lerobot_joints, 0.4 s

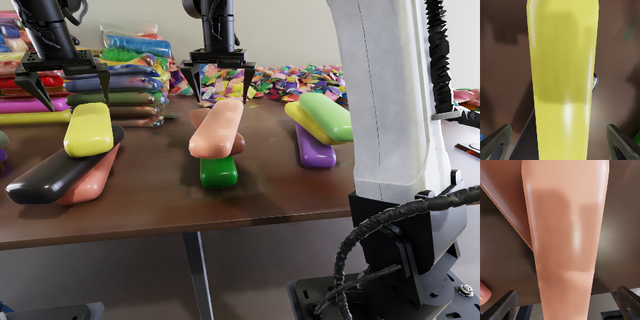R joints 26 115 111 -84 1 37, 352 -47 155, 4 1 -100, -20 -98 -2, 94. L joints 3 101 92 -69 -3 -20, 367 248 153, 18 7 -98, 41 -91 1, 94. Camera -103 -40 265, 86 -8 -51, -10 -99 -1
{"right_j1.pos": 25.8, "right_j2.pos": 115.1, "right_j3.pos": 111.5, "right_j4.pos": -83.9, "right_j5.pos": 0.8, "right_j6.pos": 37.2, "right_grip.pos": 100, "left_j1.pos": 3.3, "left_j2.pos": 101.2, "left_j3.pos": 91.6, "left_j4.pos": -69.5, "left_j5.pos": -3.4, "left_j6.pos": -20.3, "left_grip.pos": 100}

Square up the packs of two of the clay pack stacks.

{"right_j1.pos": 26.4, "right_j2.pos": 116.1, "right_j3.pos": 112.8, "right_j4.pos": -86.8, "right_j5.pos": 0.1, "right_j6.pos": 38.6, "right_grip.pos": 100, "left_j1.pos": 2.7, "left_j2.pos": 102.1, "left_j3.pos": 92.8, "left_j4.pos": -69.8, "left_j5.pos": -4.3, "left_j6.pos": -21.2, "left_grip.pos": 100}
